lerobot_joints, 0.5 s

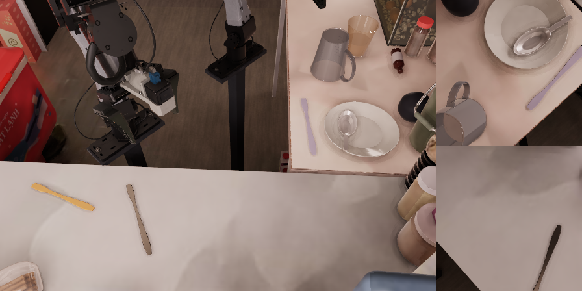R joints -14 76 97 -84 -6 -12, 270 -268 303, 46 -1 -89, -1 -100 0, 92. L joints 12 76 99 -84 5 12, 275 262 314, 50 1 -87, -3 -100 -2, 92. Camera 670 -468 777, -47 41 -79, 70 71 -4
{"right_j1.pos": -13.7, "right_j2.pos": 76.1, "right_j3.pos": 97.2, "right_j4.pos": -84.0, "right_j5.pos": -6.0, "right_j6.pos": -11.9, "right_grip.pos": 100, "left_j1.pos": 12.1, "left_j2.pos": 76.2, "left_j3.pos": 99.2, "left_j4.pos": -83.6, "left_j5.pos": 5.4, "left_j6.pos": 12.3, "left_grip.pos": 100}

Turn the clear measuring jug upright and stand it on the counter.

{"right_j1.pos": -13.7, "right_j2.pos": 76.1, "right_j3.pos": 97.2, "right_j4.pos": -84.0, "right_j5.pos": -6.0, "right_j6.pos": -11.9, "right_grip.pos": 100, "left_j1.pos": 24.5, "left_j2.pos": 67.9, "left_j3.pos": 81.7, "left_j4.pos": -74.6, "left_j5.pos": 13.5, "left_j6.pos": 21.8, "left_grip.pos": 100}
